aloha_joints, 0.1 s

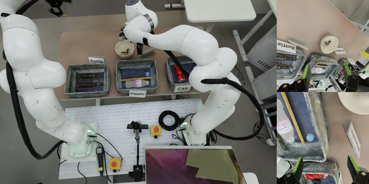R joints 29 16 9 -92 -4 97 -40, 476 -61 180, -12 -13 -98, 98 -14 -10, 88. L joints -27 14 40 -74 -40 86 -25, 631 338 388, 9 -48 -87, 58 -69 44, 64. Camera -158 6 1070, 36 -2 -93, -7 -100 0
[-0.473, 0.244, 0.696, -1.300, -0.691, 1.496, -0.437, 0.73, 0.502, 0.279, 0.156, -1.609, -0.064, 1.696, -0.704, 1.00]

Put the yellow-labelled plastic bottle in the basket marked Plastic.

[-0.473, 0.244, 0.696, -1.300, -0.691, 1.496, -0.437, 0.73, 0.466, 0.292, 0.120, -1.582, -0.119, 1.635, -0.753, 1.00]
